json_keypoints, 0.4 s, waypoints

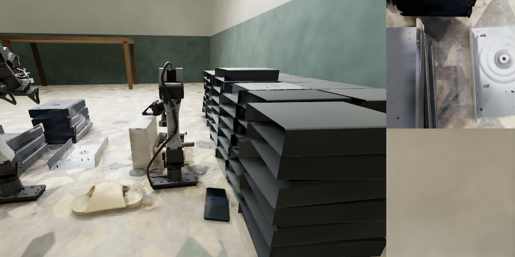R 322 -174 230, 13 91 -39, -99 13 -1, 4. L 271 347 320, 47 -1 -88, -3 -100 0, 92. Camera -682 -289 514, 92 -14 -36, -15 -99 0
{"right": {"points": [307.0, -282.9, 277.7, 334.1, -175.2, 230.6, 310.3, -172.0, 230.3]}, "left": {"points": [215.2, 348.9, 425.9, 269.9, 291.3, 320.0, 272.7, 403.1, 319.7]}}

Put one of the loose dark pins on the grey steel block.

{"right": {"points": [304.6, -283.8, 265.0, 329.0, -176.0, 217.0, 307.6, -173.2, 217.4]}, "left": {"points": [215.2, 348.9, 426.1, 270.0, 291.3, 320.2, 272.9, 403.1, 319.9]}}
